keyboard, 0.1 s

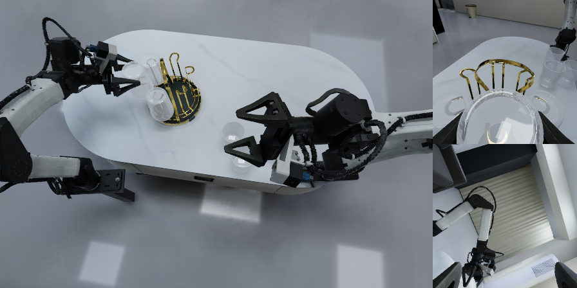R 30 427 178, -96 -25 -13, 20 -93 32, 94. L -256 638 464, 95 23 20, 21 -4 -98, 68. Camera 854, -1 94 35, 100 2 0

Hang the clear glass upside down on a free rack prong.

L> f11 x7
